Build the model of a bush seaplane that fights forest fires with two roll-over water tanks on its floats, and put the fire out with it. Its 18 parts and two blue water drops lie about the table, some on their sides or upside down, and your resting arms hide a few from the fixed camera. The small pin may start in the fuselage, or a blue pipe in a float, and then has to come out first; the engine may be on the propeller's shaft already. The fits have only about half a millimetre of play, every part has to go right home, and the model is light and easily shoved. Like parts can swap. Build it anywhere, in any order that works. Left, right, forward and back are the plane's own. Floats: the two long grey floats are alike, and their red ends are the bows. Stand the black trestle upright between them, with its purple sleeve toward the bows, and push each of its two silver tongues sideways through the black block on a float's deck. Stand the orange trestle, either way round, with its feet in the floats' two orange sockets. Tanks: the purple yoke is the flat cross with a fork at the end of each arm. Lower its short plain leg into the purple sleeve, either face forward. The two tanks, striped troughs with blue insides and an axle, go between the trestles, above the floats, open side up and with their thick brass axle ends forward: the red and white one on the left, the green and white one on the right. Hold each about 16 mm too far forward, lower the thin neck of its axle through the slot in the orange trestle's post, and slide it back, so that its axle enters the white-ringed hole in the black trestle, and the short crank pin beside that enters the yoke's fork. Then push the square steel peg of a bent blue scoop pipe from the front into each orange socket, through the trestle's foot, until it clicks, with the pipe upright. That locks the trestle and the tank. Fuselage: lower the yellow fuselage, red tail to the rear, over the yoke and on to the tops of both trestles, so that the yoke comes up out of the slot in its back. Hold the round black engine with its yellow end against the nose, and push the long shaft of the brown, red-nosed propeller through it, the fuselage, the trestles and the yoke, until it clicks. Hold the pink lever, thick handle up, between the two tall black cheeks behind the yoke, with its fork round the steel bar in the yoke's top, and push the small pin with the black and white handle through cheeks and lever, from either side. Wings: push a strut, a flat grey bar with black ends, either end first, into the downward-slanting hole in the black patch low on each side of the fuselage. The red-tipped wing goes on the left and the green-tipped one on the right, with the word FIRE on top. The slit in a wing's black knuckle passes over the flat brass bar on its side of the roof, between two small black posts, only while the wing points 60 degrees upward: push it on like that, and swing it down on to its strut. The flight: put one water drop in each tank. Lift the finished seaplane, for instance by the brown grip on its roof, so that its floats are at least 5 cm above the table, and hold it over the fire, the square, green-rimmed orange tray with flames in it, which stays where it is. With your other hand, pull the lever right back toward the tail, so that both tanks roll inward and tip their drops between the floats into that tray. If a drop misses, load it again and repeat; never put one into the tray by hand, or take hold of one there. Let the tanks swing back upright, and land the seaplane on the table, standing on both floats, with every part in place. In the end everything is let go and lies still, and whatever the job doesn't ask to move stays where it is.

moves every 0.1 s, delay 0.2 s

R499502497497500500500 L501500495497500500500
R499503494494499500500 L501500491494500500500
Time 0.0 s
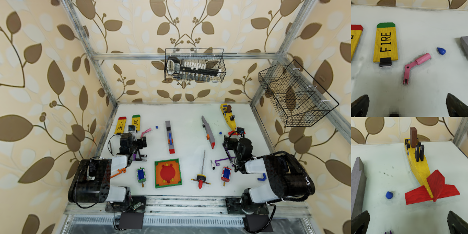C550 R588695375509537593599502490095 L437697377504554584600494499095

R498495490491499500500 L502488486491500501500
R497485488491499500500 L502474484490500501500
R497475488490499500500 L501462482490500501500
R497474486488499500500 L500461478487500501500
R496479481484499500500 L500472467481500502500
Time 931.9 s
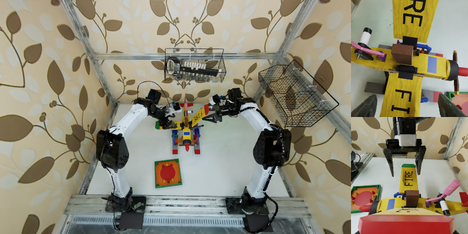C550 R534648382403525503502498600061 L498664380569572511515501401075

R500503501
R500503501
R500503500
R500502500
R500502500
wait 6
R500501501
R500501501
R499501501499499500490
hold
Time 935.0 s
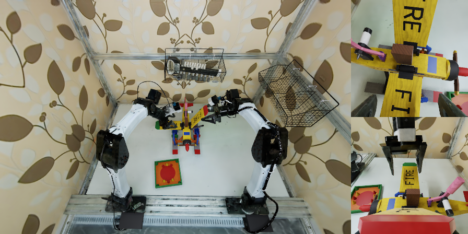C550 R533651382403525500501500600061 L498664380569572511515501401075

R500497500
R500497500
R500498500
hold
hold
hold
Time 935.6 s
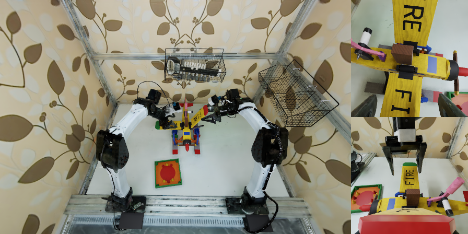C550 R533651382403525500501500600061 L498664380569571511515501401075

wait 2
R499500501
hold
R499501501
R499502501
R498503501
R498503501499500500490
R498503501
R498504502
R498504502
R498504502
R498503502
R499503501
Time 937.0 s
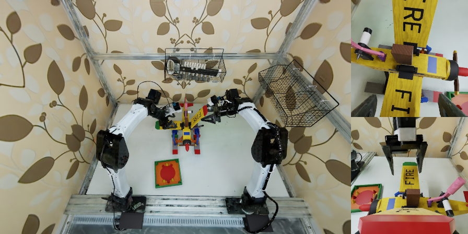C550 R533651382403526500500500600061 L498664380569571511515501401075

R499503501
R499503501
R499503501
R499503501
R499502501
R499503501
R499503501
R499503501
R499503501
R499503501
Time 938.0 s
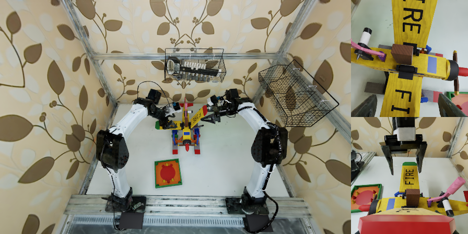C550 R533651383403526500501500600061 L498664380569571511515501401075

R499503501
R499503501
R499503501499499500490
R498504501
R498504501
R498503500
R498503500
R498504500
R498503500
R498503500
R498503500
R498504500
R498504500
R498503500
R498503500
R498504500
R498503500
R498503500
R498503500
R498503500
R500504500499499500509
R501504501
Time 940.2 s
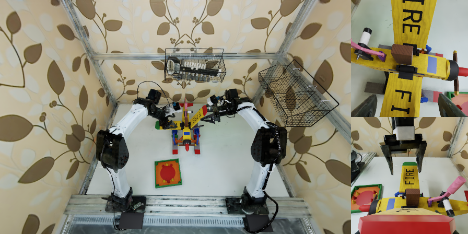C550 R532651383403526500500501600061 L498664380569571511515501401075

R503504501
R505505500
R506506500
R507506500
R508506501
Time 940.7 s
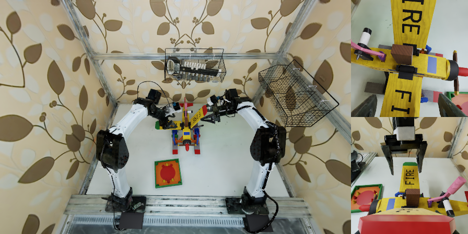C550 R532652383403525499499501600062 L498664380569571511515501401075

R508507501
R510508501
R510509500
R511511501498502498500
R512512501498502498500
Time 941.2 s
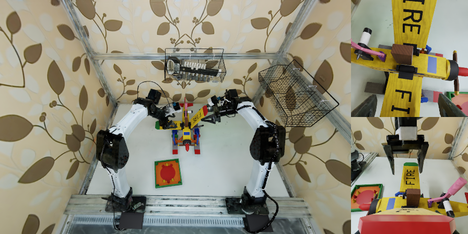C550 R533652383403524498497499600062 L498664380569571511515501401075

R513513501497502498500
R514515501497502498500
R514515501498502498500
R513516500498502498500
R511514500498502498500
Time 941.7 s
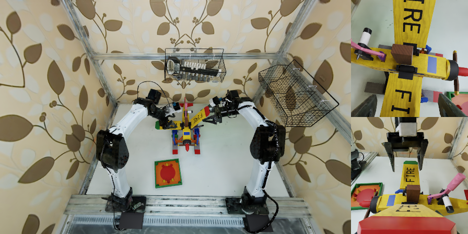C550 R535653383403524498498500600062 L498664380569571511515501401075

R511515500498502498500
R511515500498501497500
R510515501498501498500
R509514501498501498500
R507512501498501497500
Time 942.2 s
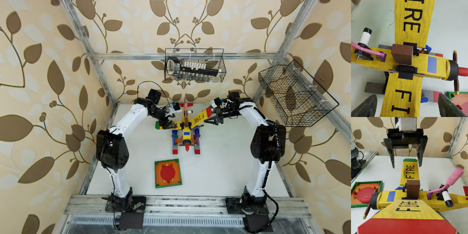C550 R538656383403523499499500600062 L498664380569571511515501401075

R506509500499501497500
R505509501499501497500
R505509501499501497500
R505508501499501497500
R505509501499501497500
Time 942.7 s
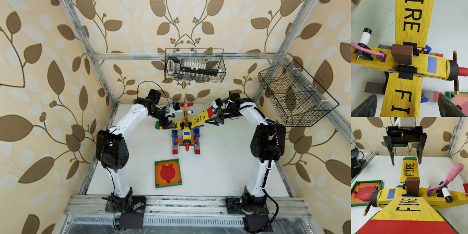C550 R539656383403523499499500600062 L498664380569571511515501401075

R505508501498501497500
R505508501498501497500
R504508501498501497500
R504508501499501497500
R504508501499501497500
R504508501499501497500
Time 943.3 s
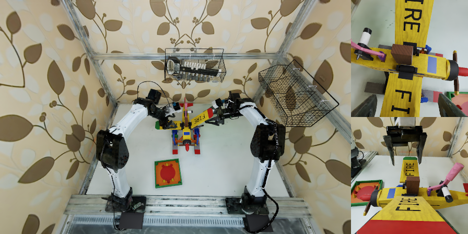C550 R539657383403523499499500600062 L498664380569571511515501401075

R504508501499501497500
R504508501499501497500
R504508501499501497500
R503507501499501497500
R503506500499501497500
R502505500
R501505500
R501504500
R501504500
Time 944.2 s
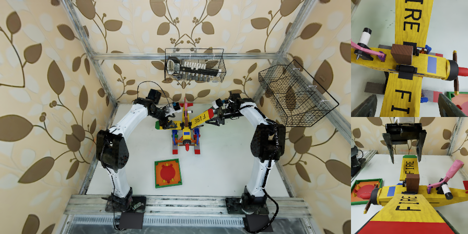C550 R540657383403524499500501600062 L498664380569571511515501401075

R500504500
R500503500
R500503500
R500503500
R500503500
R500503500
R500503500
R499502499
R499502499
R499502499
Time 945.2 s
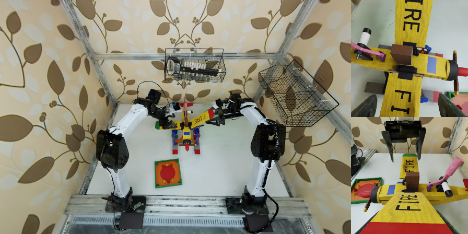C550 R540658383403526500500502600062 L498664380569571511515501401075

hold
hold
hold
R499501499
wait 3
R499502499
R500503499
R501506499
R502508499
R503511499
R504514500
R505517500
R506518500
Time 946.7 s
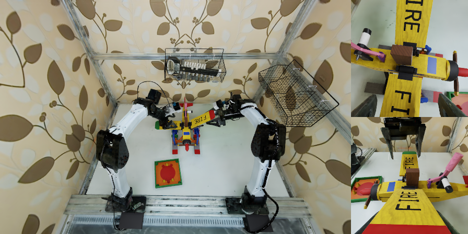C550 R541660383403526500501502600062 L498664380569571511515501401075

R506518499
R506517499
R505516499
R504515499
R503512499
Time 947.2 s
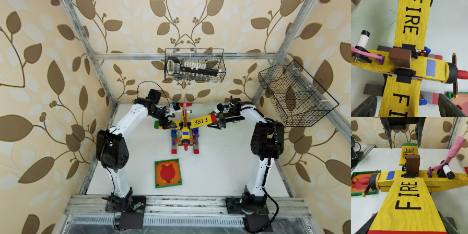C550 R544667383404527500501501600062 L498664380569571511515501401075

R502509499
R500502499501500503500
R499500499501500504500
R499499499501500504500
R499495500500500504500
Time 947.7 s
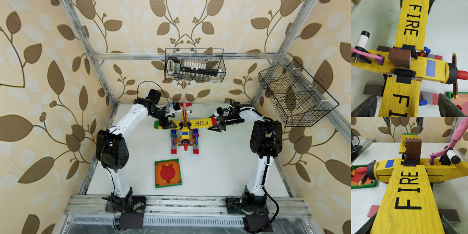C550 R546674383404529500500501600062 L498664380569571511515501401075

R499495500500500505500
R499496500500500505500
R499496500500500505500
R499496500500500505500
R499495500500500505500
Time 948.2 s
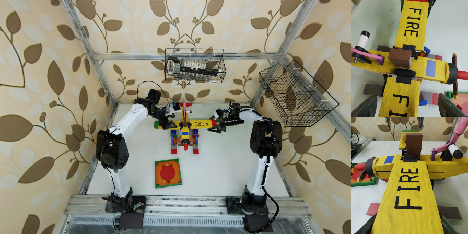C550 R546677383405530500500502600062 L498664380569571511515501401075

R499494499500500505500
R498493499500500505500
R498492499500500505500
R498492499500500505500
R498491499500500505500
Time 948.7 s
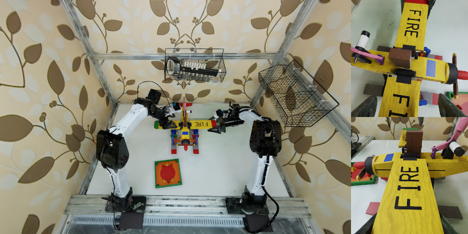C550 R546678383405530500500501600062 L498664380569571511515501401075

R498491499500500505500
R498491499500500505500
R498491500500500505500
R498491500500500505500
R498491499500500505500
R499491500500500505500
R498491500500500505500
R498491499500500505500
R499491500500500505500
R498491499499500505521
R498491499499500505521 L501500500
R499488498499500505513 L500499501500500498500
R500485497498500505500 L500499502500501497500
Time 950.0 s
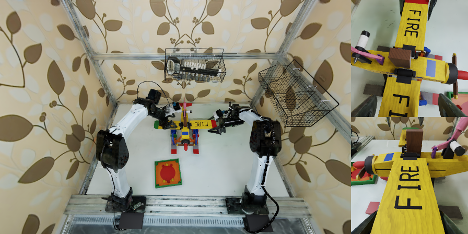C550 R546678383405530500500501600082 L498664380569571511515501401075

R503476497498500505500 L501498504500502495500
R505466499498500505500 L503498504500504493500
R499454497498501505491 L503498506500504492493
R493448492497502505491 L504498508501505491493
R484447484495503505487 L504496507502505491494
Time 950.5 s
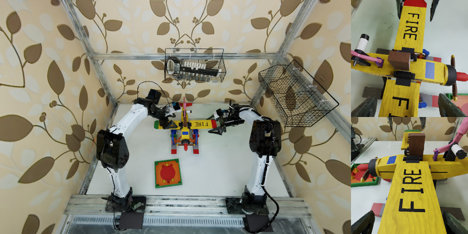C550 R546675382404530498499503600081 L499664381572569509513500401074

R477441478496503505492 L505494507502505491500
R472440476497503505495 L504493506502505492500
R479453485499502505500 L503494505502504493500
R482458487498503505492 L502494505502503494500
R482460486497503504492 L502494505502503494500
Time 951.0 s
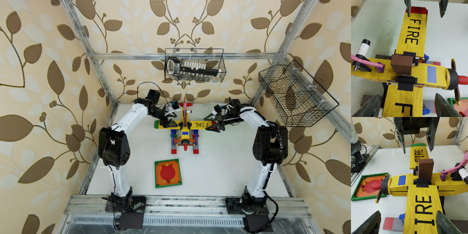C550 R538661375404529498500509600066 L500664382577563505508499400067

R477456479496503504500 L503496506501503493500
R480456482500502504500 L502496506501503494500
R481455482500502504492 L502496506501503494495
R481457482499503503492 L502495506502503494495
R477457478498502503500 L502494506502504493500
